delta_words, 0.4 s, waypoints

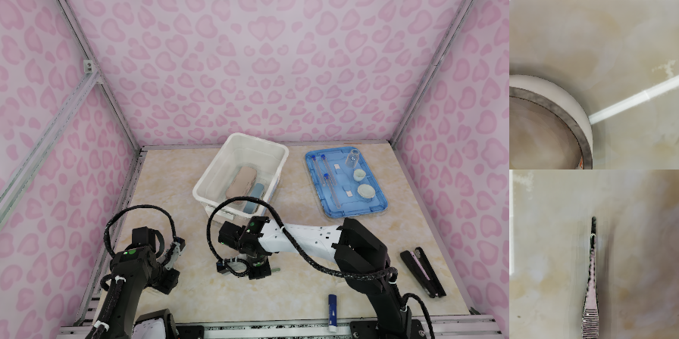R -7 844 292, 0 100 0, -20 0 98, 38. L -272 840 257, 8 99 14, 91 -2 -41, 39. Camera 885, -1 77 63, 100 2 0

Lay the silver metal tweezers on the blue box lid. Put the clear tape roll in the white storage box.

R right 1 down 26 near 1 cw 1 open 1 L down 26 away 6 tipaway 1 ccw 1 close 1
